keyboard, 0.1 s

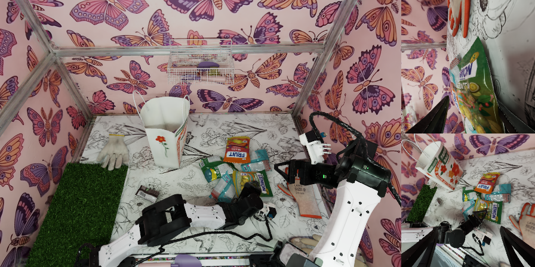R 267 584 340, -53 62 58, 85 42 32, 94. L 218 860 390, 48 42 77, -23 91 -35, 64. Camera 898, 0 78 63, 100 0 0

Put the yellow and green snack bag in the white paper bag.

L> x12
